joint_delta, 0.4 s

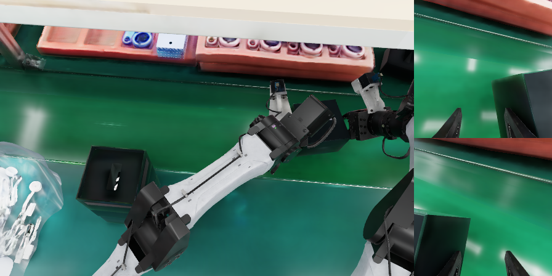R joints -24 136 116 -54 -34 -39, 516 -358 74, 45 42 -79, 39 -89 -25, 52. L joints -47 150 144 -49 -22 -50, 477 -189 96, 64 -13 -76, 7 -97 23, 51. Camera 85 -41 769, 45 4 -89, 9 -100 0

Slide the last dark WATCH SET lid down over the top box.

R527439450456469528501 L493437441543553525501
